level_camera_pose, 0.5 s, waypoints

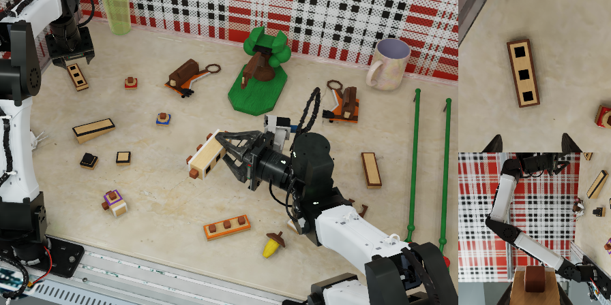R -9 714 614, -85 0 52, -1 100 -1, 31. L -380 854 1002, -8 96 28, 94 -2 33, 53. Camera 952, 0 77 64, 100 0 0
R498678404415500552499600499031 L405713501492596528594498533053

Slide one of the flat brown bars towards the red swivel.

R498678404415500552499600499000 L401720508489597522588500547053
